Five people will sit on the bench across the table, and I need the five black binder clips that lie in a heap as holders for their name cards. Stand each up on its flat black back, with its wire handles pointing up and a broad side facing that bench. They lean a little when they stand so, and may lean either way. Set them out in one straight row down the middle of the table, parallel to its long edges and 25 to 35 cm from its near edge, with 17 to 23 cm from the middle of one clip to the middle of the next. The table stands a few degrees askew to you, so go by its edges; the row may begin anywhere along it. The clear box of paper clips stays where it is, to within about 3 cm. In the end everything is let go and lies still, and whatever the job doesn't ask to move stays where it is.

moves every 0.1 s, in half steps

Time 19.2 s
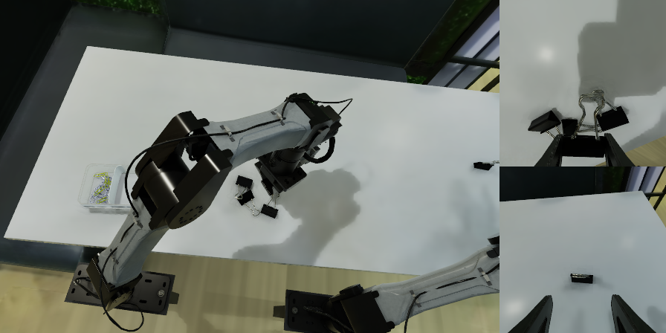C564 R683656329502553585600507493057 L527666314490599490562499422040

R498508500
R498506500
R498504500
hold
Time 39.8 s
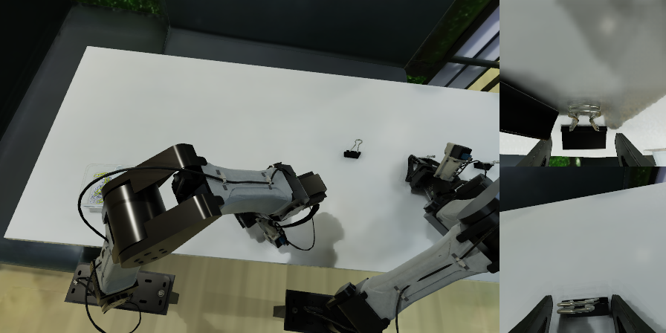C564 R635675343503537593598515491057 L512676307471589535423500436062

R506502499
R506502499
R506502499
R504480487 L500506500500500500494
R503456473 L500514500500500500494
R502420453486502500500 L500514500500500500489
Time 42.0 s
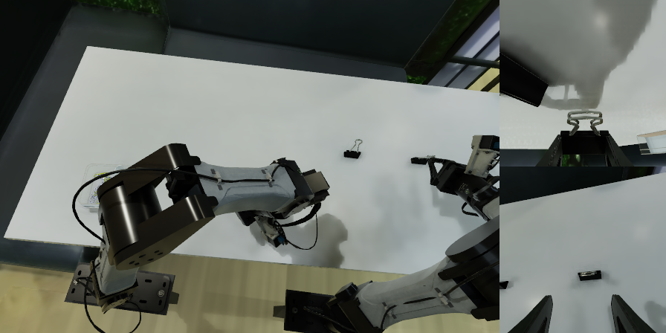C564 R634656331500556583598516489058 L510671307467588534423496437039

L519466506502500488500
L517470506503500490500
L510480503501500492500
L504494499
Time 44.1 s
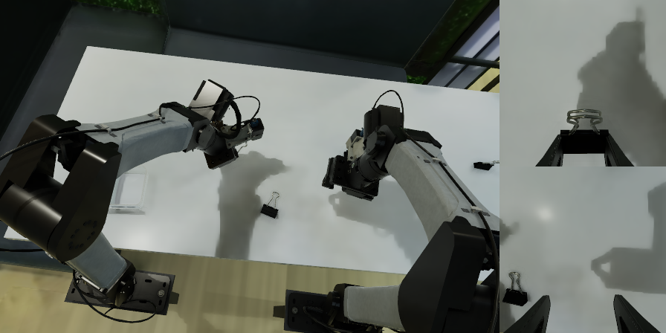C564 R567662312490599510597512478062 L502667335537589525536511407039

R363532454439524508500 L469520522508408440500
R358530452439524510500 L463526525513406446500
R352528451437524514500 L456532530518404451500
R361524454442522516500 L446536535523400461500
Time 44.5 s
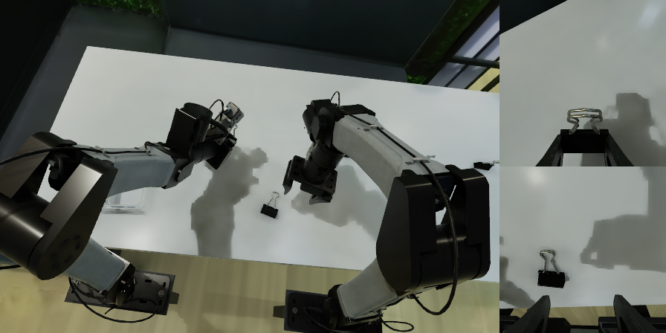C564 R541666306485596476595507468062 L501663346547559565578506438039

R371520455446520515500 L440544536526396468500
R417514465461516511500 L435568529522404481500
R452510474474512505500 L426574524519408489500
R481506478484508502500 L429580513512430498500
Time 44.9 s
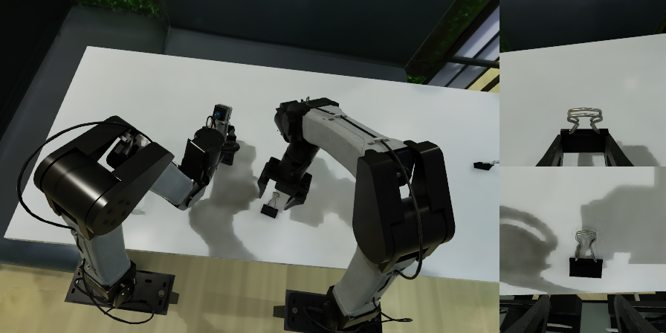C564 R529667303478591464592507462062 L498667353524538589597499475039

R489508481488506500500 L440582502504448503500
R493510479488504500500 L451572496499466506500
R493510479488502500500 L467558492497480506500
R495510480488500498500 L479536495499486504500
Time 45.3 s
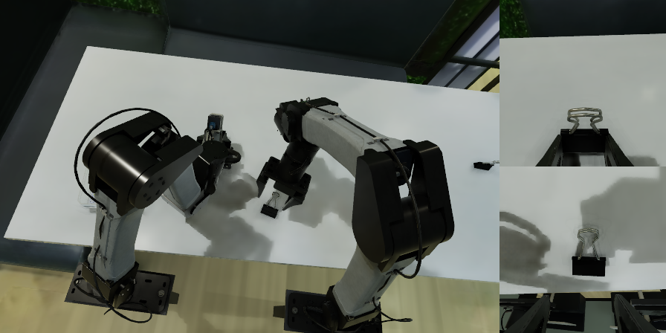C564 R528667303476590462591507459062 L493675354510537593599500490039

R498508482490498497500 L485526494499490504500
R499506490 L487520494498492502500
R499502496 L489518493498494502500
L489520493498494502500
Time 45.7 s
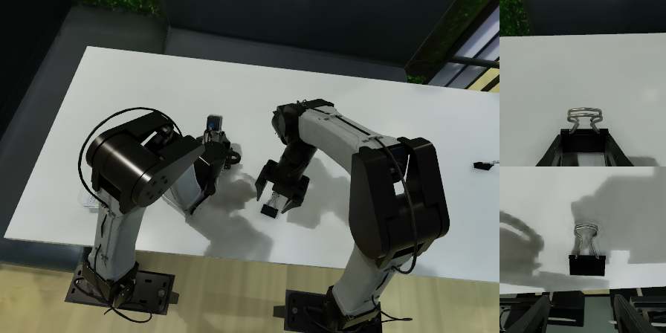C564 R528668301477589460591505459062 L492675354508536593600500491039

L489520493498494502500
L491518493497496504500
L493512495
L495510495
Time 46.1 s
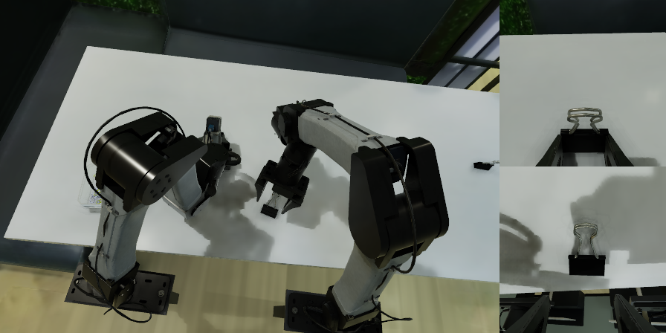C564 R528668301477588459591505460062 L492676354507536593600500493039

L496510497
L496510497
L497510496
L497510496
L497510496
L497510496
R502504502501492496500 L497508496498500502519
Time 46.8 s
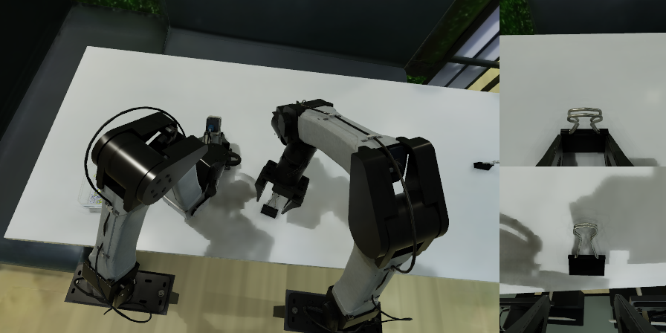C564 R528668301477588459591505460062 L492676354506536593600500493042

R503506504501486492500 L497508496498500502519
R506518501499484490500 L496508497498500502512
R508526503501486490500 L494508497
R511528505503490492500 L494508497
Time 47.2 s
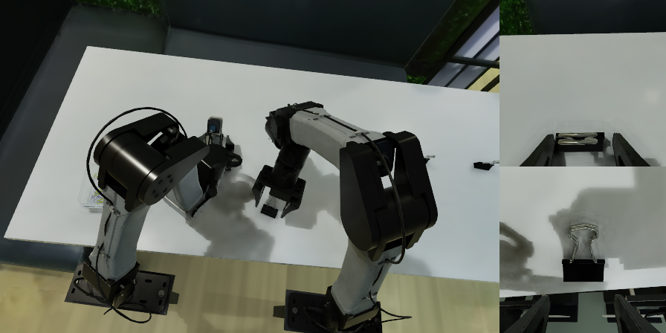C564 R528671299483587454593499464062 L492677353507536593600500492057

R509530507505492495500 L494508497
R507530509506494497500 L494508497
R509532505504496497500 L494508497
R508524503 L494508497
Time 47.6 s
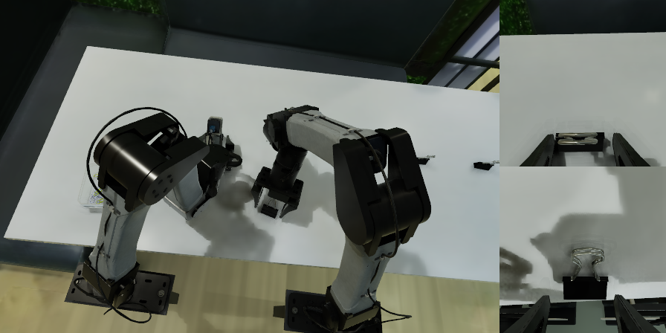C564 R528675300484588455594500466062 L492677353507536593600500492057

R508514501 L494508497
R508508503 L494508497
R508508503504496497500 L494508497
R508508503504496497500 L494508497
R508508503504496497500 L494508497
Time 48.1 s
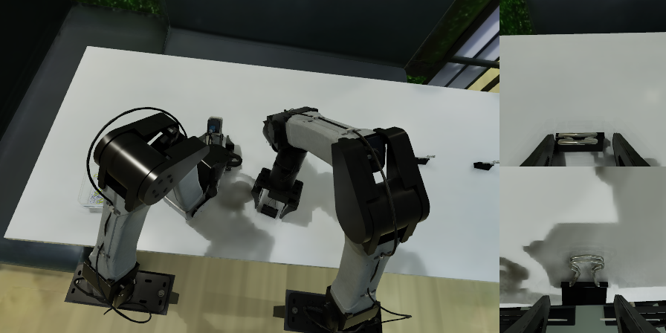C564 R528676300484588455594499466062 L492677353507536593600500492057

R506504501 L494508497
R504502501 L494508497
L494508497
L494508497
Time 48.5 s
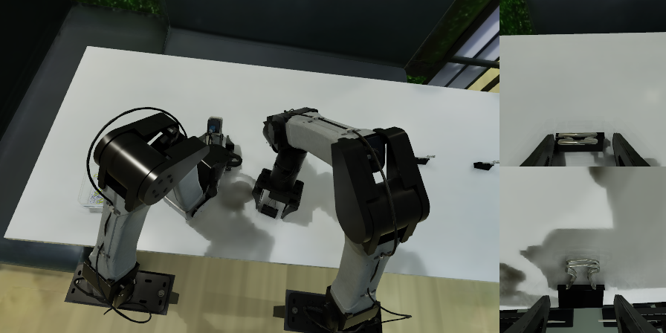C564 R529676300486588455595499467062 L492677353507536593600500492057

L494508497
L494508497
R500506500500500500494 L494488485
R500514500500500500494 L493466475
R500512500500500500489 L488430455490498501500
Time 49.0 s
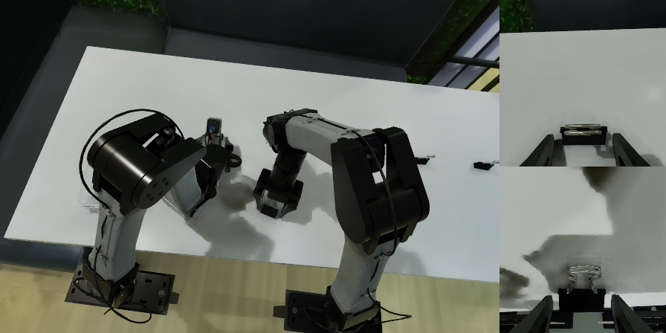C564 R529677300486589456595499467057 L491677352506538592600501493058

R500508498498500500489 L492398443486500500500
R502504498498500500489 L500362439479498493500
R502506498498500498489 L507336447476496483500
R502504498498502498489 L519320459477492477500
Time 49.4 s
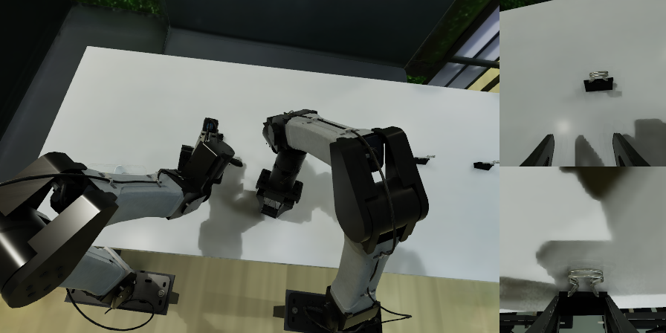C564 R529678300485589456595500468039 L485665335497566575598515491058

R502504498498502498489 L533314471480492470500
R502498498498502498489 L537346475484496468500
R502492498498502498494 L534374479488496469500
R500480500500502500494 L531412490496498472500
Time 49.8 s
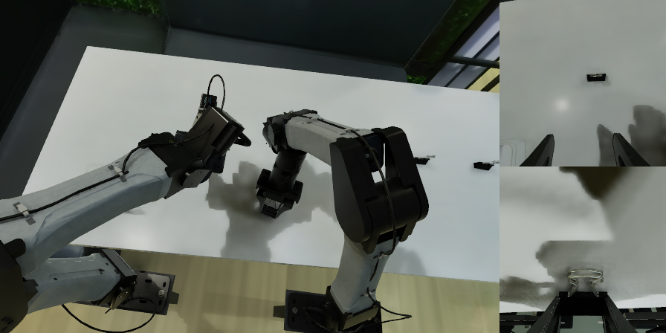C564 R529677300485589456595499468039 L486647329496577563599511493058

R500466502500502500494 L529436502505500475500
R500442502502502500504 L523450505509500479500
R496420513 L519454504510502483500
R491430523513502504500 L517454506510502483500
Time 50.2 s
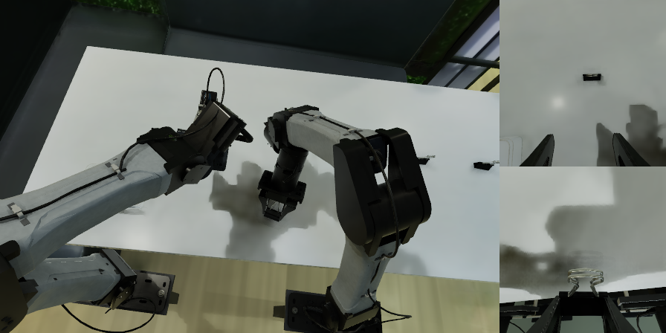C564 R530672298487586451595496468039 L488646329498578562600507494058

R490452528515502504500 L517454506510502483500
R494470517508502503500 L515460506508502487500
R496476513506500503500 L511474505507500491500
R494476513508500503500 L504490501
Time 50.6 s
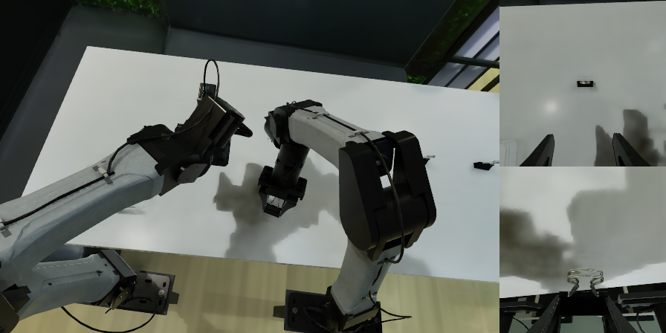C564 R529670299487587453595497468039 L490641330503576565600501493058

R494476515508502503500
R496480513506502503500
R497484508
R499492504
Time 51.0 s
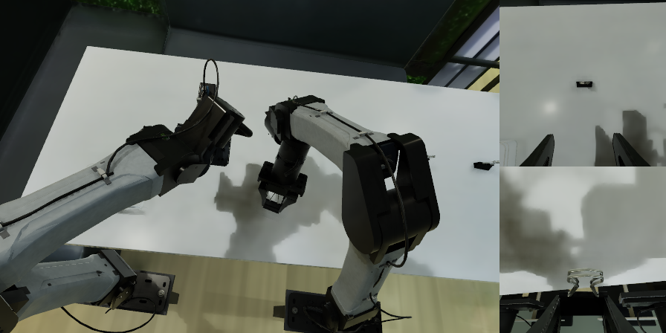C564 R529667300486588456595499468039 L490640330504576565600501494058

hold
hold
hold
R504502518515498494500
R509504535533494490500
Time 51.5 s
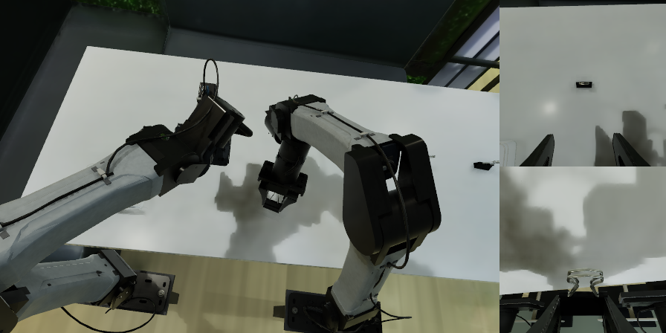C564 R529667300486589456595499468039 L490640330504575566600500494058

R516506558554492483500
R523510566565490475500
R533518568572490468500
R542522573580490463500
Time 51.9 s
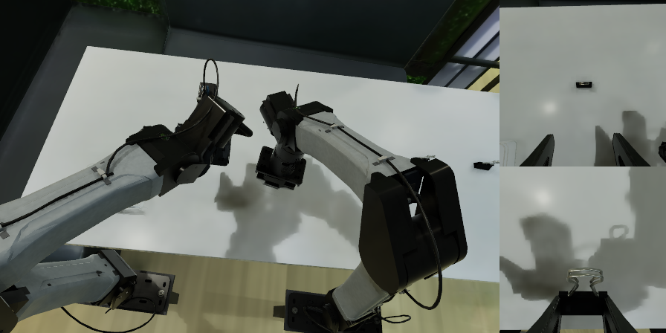C564 R529666317493600502597508475039 L490640330504575566600500494058

R548522576584490463500
R553520578584492463500
R556520575584492463500
R556524571582490463500
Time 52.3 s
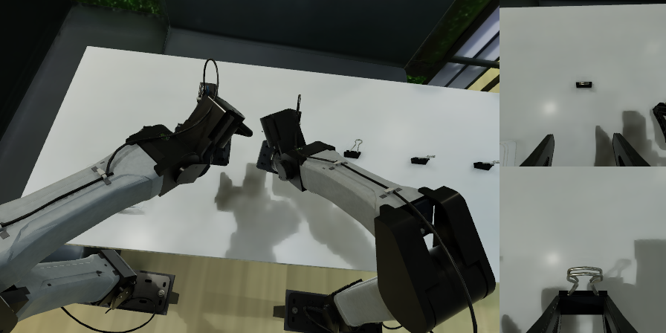C564 R531666334499586551598511482039 L490640330504575566600500494058

R555526561578490461500
R556532555572492462500
R554558539554494463500
R555584523536498465500
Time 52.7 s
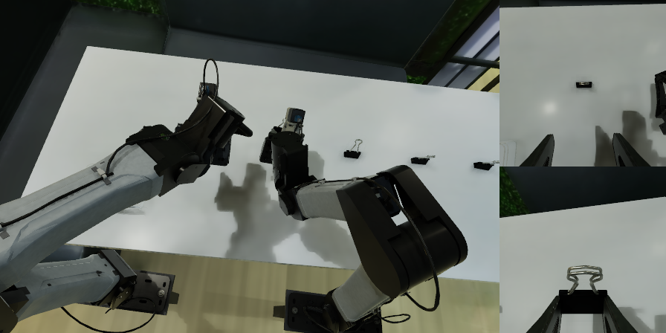C564 R534662350501544590599512493039 L490640330504575566600500494058

R545596502512498470500
R531598490495500476500
R522582483490500483500
R518564483490502489500
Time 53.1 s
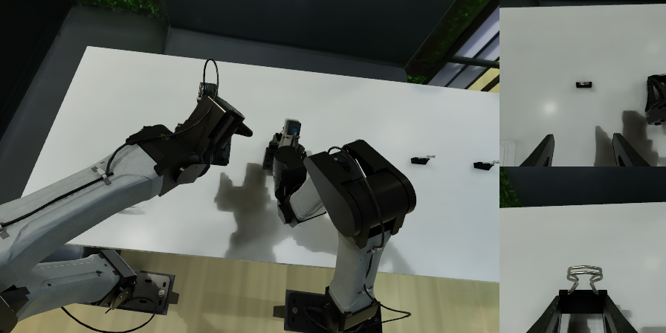C564 R537673352503535594600503495039 L490640330504575566600500494058

R518546485491502491500
R518536485493504493500
R517528488495504495500
R517530488493504495500
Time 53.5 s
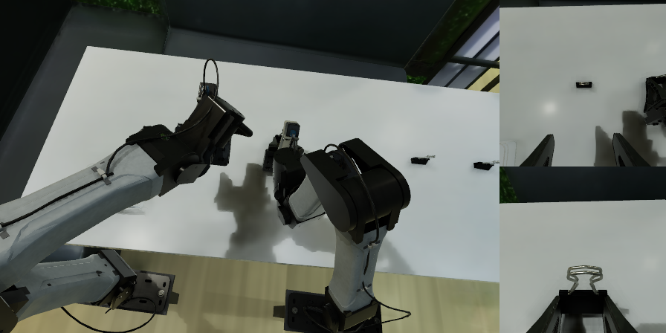C564 R537674352504535593600502495039 L490640330504575566600500494058

R517530488493504495500
R517528488493502495500
R515524488495502495500
R513516490
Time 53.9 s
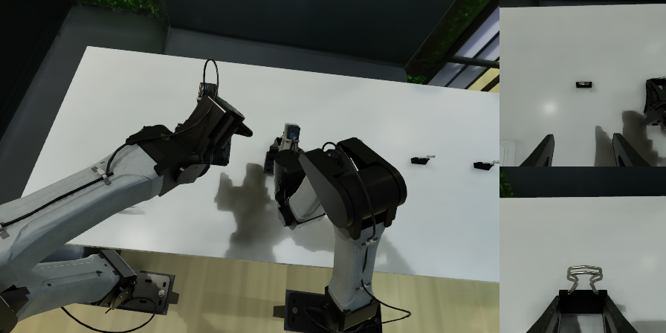C564 R539676351505536593600501495039 L490640330504575566600500494058

R507512493
R505512493
R505512493
R505510493
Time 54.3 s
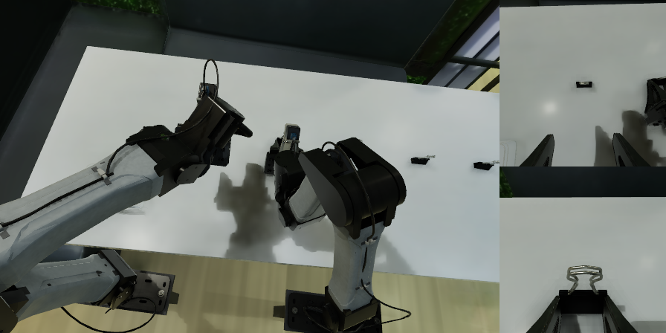C564 R539676351505536593600500494039 L490640330504575566600501494058

R503510494
R501510496
R501510496
R501510496
R501508496
R501508496
R501508496496500501520
R501508496496500501520
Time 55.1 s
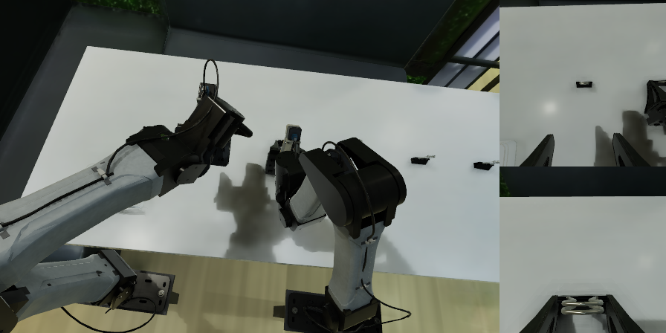C564 R541676351507536593600500492051 L490640330504575566600501494058

R498504498498500500512
R488504500
R488504500
R486504500
R486484488498494500500
R485462476498494500500
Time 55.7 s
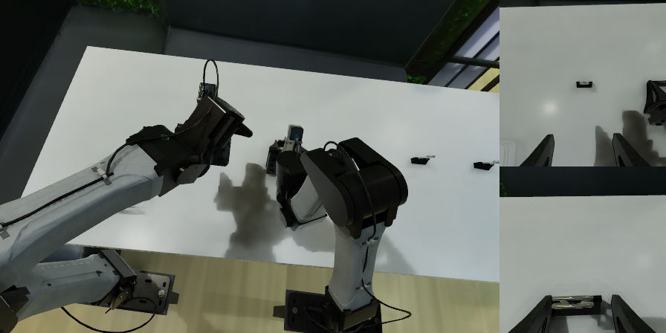C564 R542676350508538592600499491057 L490640330504575566600501494058

R484426458492494501500
R481394448488496504500
R475360447483496508500
R470328458484500516500
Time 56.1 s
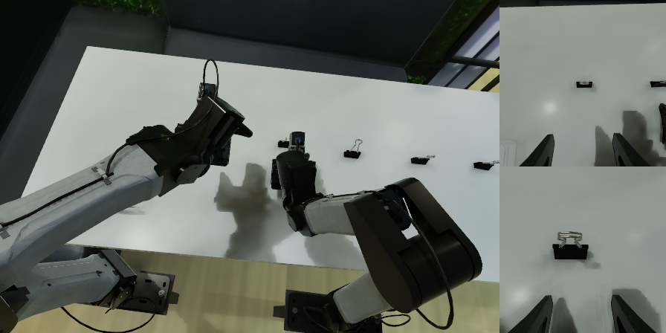C564 R544672334512563577599489494058 L490640330504575566600501494058

R466306474489502524500
R456296488492502527500
R455324494496500529500
R453352498502500528500
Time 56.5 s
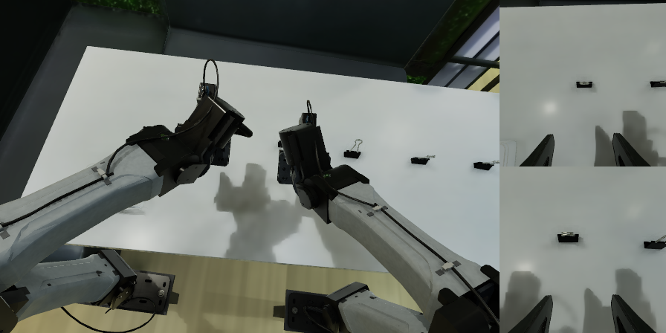C564 R544653326513577562599489493058 L490640330504575566600501494058

R459394508509498525500
R462418515517498522500
R468432518518496518500
R470436518520496515500
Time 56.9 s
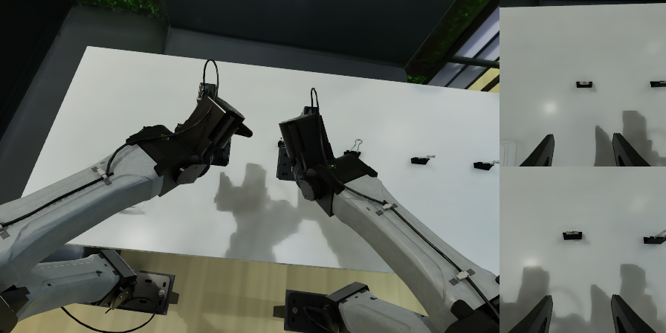C564 R542648324511580559599493492058 L490640330504575566600501494058

R470434520520496515500
R472434520520496513500
R478444517518496512500
R485466510511498507500
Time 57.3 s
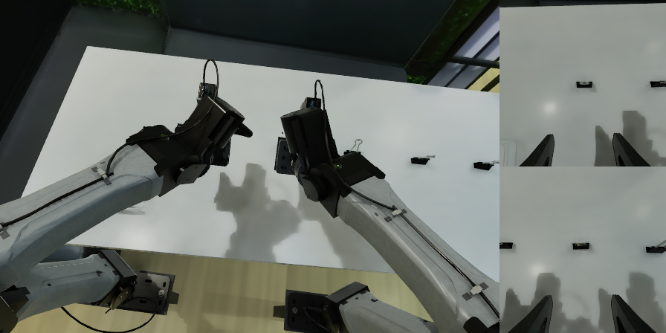C564 R539641326506576564600498493058 L490640330504575566600501494058

R493488505504500503500
R496496503
hold
hold
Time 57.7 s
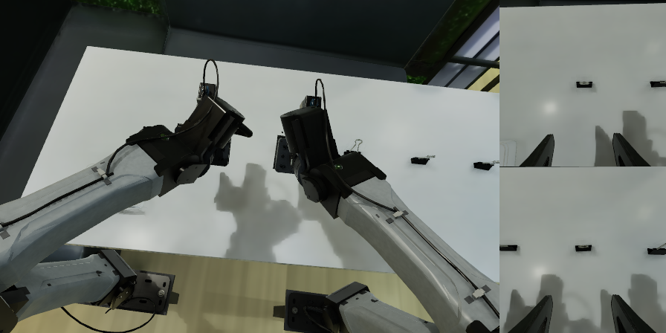C564 R539640326505576565600499493058 L490640330504575566600501494058

hold
hold
hold
hold
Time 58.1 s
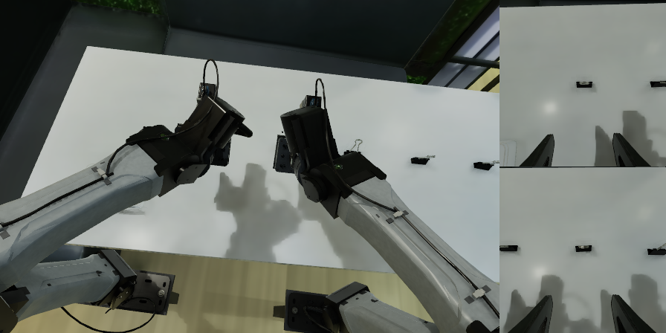C564 R539640327505575565600499493058 L490640330504575566600501494058

hold
hold
hold
hold
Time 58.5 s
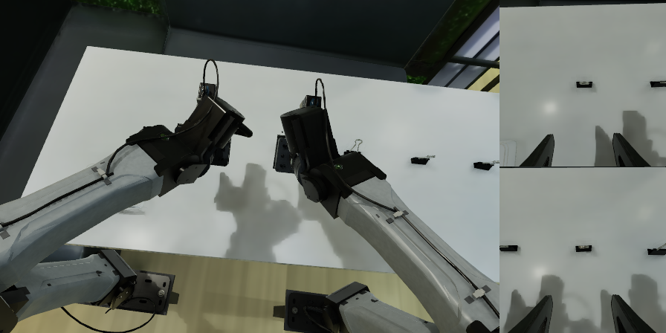C564 R539640327505575565600499493058 L490640330504575566600501494058

hold
hold
hold
hold
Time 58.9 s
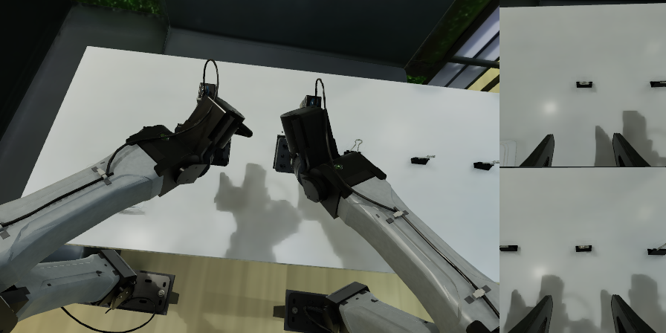C564 R539640327505575565600499493058 L490640330504575566600501494058

done
